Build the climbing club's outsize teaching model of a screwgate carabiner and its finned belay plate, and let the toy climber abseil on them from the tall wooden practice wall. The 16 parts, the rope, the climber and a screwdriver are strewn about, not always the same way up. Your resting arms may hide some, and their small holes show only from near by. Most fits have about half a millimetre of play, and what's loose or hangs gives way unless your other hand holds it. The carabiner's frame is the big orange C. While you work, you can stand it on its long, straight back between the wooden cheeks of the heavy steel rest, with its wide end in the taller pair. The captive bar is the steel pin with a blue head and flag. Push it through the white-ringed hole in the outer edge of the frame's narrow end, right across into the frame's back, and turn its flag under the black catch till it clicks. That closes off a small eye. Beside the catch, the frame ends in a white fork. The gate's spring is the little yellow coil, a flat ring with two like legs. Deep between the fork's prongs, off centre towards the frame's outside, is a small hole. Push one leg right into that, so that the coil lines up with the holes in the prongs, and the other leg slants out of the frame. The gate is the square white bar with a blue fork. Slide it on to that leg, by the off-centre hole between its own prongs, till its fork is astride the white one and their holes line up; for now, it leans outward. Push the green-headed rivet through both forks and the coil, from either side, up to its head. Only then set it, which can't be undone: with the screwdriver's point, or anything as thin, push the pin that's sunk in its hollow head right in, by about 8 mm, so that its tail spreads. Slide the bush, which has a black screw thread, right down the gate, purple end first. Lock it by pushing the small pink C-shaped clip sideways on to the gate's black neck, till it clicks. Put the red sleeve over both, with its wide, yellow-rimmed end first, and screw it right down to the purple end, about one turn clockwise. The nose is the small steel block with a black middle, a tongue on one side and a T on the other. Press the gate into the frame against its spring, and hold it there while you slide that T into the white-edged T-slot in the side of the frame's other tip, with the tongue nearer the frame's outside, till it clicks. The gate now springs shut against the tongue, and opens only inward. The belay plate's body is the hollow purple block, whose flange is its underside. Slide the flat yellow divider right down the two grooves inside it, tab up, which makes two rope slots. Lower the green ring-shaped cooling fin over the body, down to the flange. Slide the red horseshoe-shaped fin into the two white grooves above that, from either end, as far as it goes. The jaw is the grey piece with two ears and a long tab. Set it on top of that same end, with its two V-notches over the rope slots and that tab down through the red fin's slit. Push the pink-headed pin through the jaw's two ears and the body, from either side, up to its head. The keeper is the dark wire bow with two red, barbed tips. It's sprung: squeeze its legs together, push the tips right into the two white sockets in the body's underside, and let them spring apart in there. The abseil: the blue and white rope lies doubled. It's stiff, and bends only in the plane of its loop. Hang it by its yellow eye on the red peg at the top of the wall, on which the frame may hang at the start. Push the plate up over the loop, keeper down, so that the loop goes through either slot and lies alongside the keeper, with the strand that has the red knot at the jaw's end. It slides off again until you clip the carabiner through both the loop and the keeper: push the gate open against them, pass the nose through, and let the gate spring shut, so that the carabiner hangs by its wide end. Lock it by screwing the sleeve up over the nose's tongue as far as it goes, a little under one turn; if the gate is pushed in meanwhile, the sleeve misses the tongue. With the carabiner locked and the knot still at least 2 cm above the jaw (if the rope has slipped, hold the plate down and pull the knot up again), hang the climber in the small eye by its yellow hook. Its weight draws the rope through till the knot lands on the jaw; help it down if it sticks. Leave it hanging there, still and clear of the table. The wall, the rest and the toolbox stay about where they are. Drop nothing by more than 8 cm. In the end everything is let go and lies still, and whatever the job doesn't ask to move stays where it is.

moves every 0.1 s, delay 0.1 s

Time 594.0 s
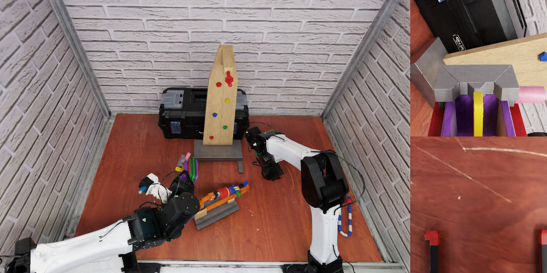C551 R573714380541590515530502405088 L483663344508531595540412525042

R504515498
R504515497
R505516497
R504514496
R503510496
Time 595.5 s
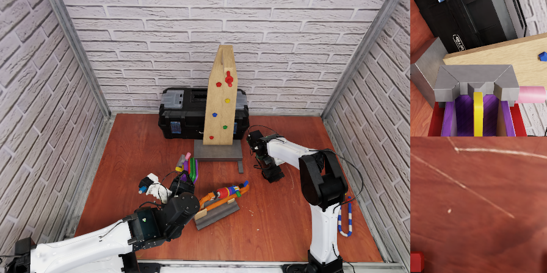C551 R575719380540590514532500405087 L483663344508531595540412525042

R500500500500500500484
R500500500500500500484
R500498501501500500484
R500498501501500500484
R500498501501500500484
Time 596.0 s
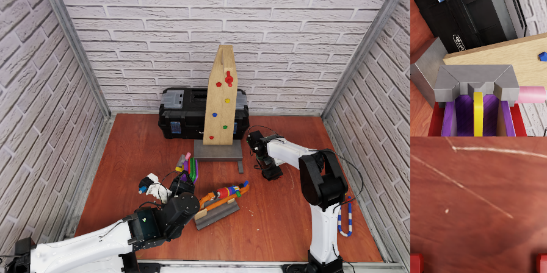C551 R575720380540590514532500405065 L483663344508531595540412525042

R500498501500500500484
R500498500500500500492
R500498500500500500492
R500498501500500500492
hold
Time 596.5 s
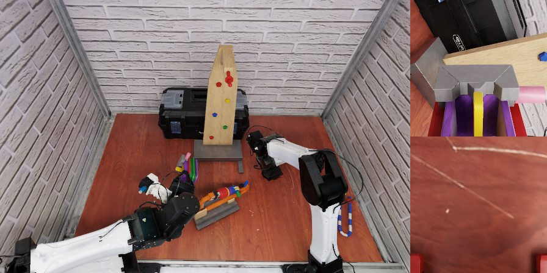C551 R575720380540590514532500405065 L483663344508531595540412525042

hold
hold
hold
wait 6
R499481500
R498461500501499500490
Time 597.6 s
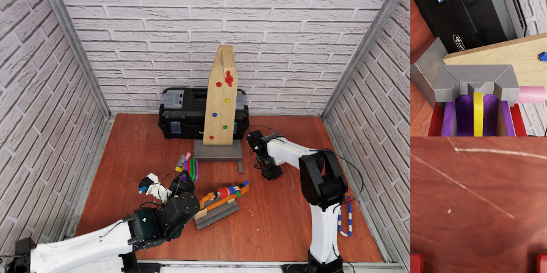C551 R575719380540590513532500405065 L483663344508531595540412525042

R490456498503491501490
R483457495505483503490
R479464492505477504490
R473472491505473504490
R472479494505471505490
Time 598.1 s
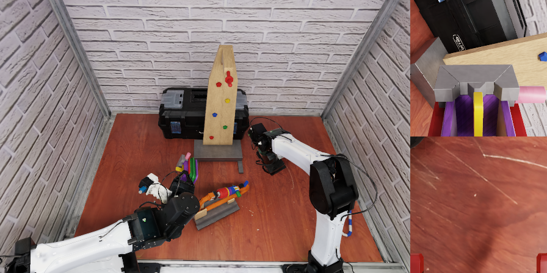C551 R572705380536591522544504410065 L483663344508531595540412525042

R472481496506471506490
R472480498507471507490
R472478499508471507490
R471478500509470508490
R471479499509470508490
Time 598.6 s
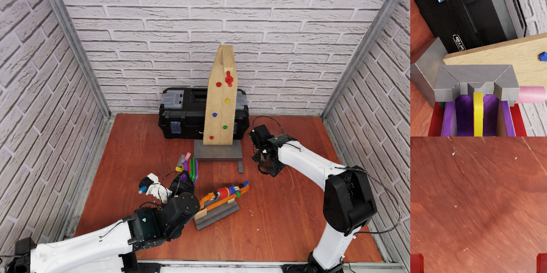C551 R565699376521591535571510430065 L483663344508531595540412525042

R472480499509470508490
R472480500509470508490
R472481500510469508490
R472481500510469509490
R473481500510469509490
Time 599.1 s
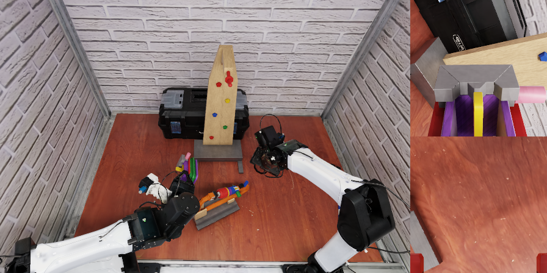C551 R558694374501590544589519458065 L483663344508531595540412525042

R473480501510469509490
R474480501510469509490
R474480500510469509490
R474480499510469509490
R473480498510469510490
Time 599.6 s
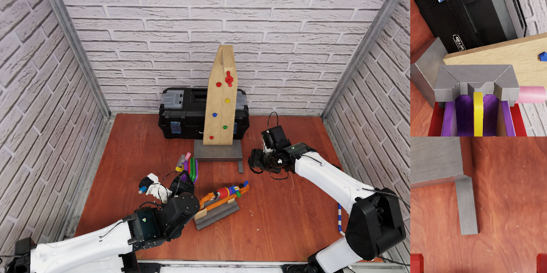C551 R551689373479587544596527492065 L483663344508531595540412525042

R473480497510469510490
R472480497511469510490
R470479496511469510490
R469477496512468510490
R468476496512468510490
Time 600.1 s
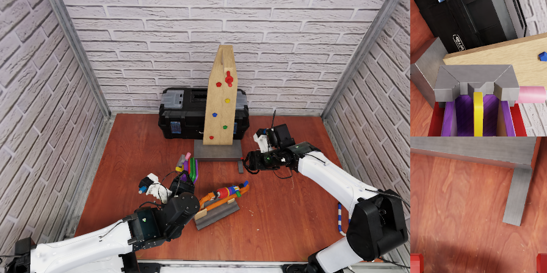C551 R545687370459583537591534525065 L483663344508531595540412525042

R467475496512468510490
R467478494510469510490
R467484492508469510490
R466487488507469509490
R464487486508468509490
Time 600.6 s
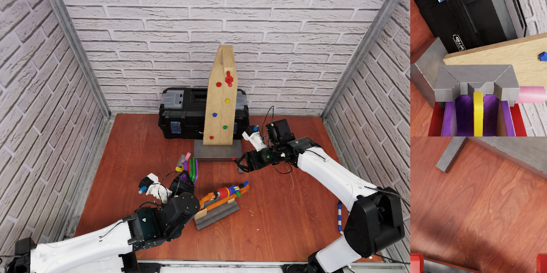C551 R536681369441576527574536557065 L483663344508531595540412525042

R463486484508468510490
R461486481508467510490
R460488478508468510490
R461489476507469510490
R463490475507470510490
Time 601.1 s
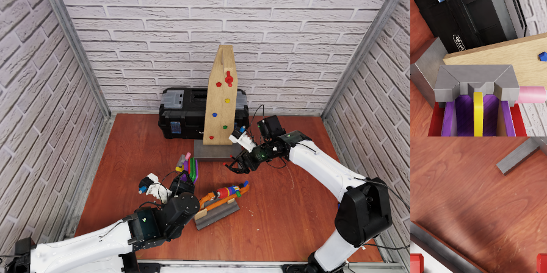C551 R525679364431571510548535581065 L483663344508531595540412525042

R464490476506471510490
R466490476506473510490
R468491476505475510490
R470492475505477509490
R471492476504478509490
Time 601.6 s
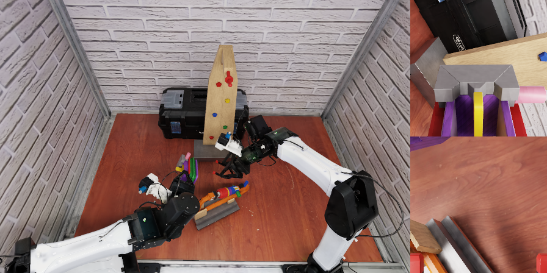C551 R515677357427567493519531593065 L483663344508531595540412525042

R471491478503480509490
R472491481502483508490
R475491484501486508490
R480492486501489507490
R482492490500492506490
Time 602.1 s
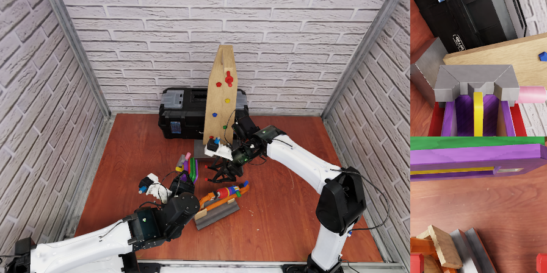C551 R507676352427565482499526596065 L483663344508531595540412525042

R483492492499494506490
R483492494498496505490
R483492494498496505490
R483492494498497505490
R483492494498497505490
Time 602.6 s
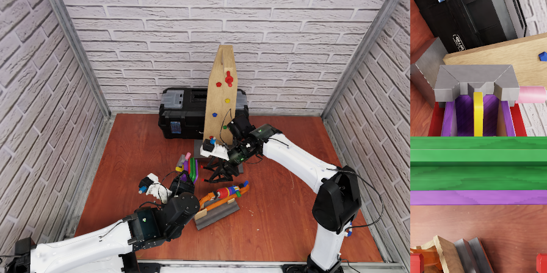C551 R503674351427565480495525597065 L483663344508531595540412525042

R486494494497498505490
R488495495497498504490
R490496495497498504490
R490496496498498504490
R491496495498498504490
